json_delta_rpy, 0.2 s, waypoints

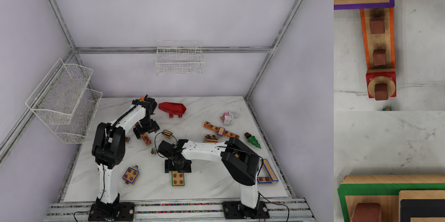R 186 -2 15, 0 0 -100, 0 -100 0, 87. L 368 161 85, 1 0 -100, 46 -89 1, 87. Camera -127 62 878, 65 -1 -76, -2 -100 0

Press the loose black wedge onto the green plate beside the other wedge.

{"right": {"position": {"x": -0.9, "y": -0.3, "z": 0.3}, "rotation": {"roll": -0.1, "pitch": 0.5, "yaw": 0.0}, "grip": 0.93}, "left": {"position": {"x": 11.2, "y": -20.4, "z": 18.2}, "rotation": {"roll": 0.0, "pitch": -1.2, "yaw": -12.4}}}
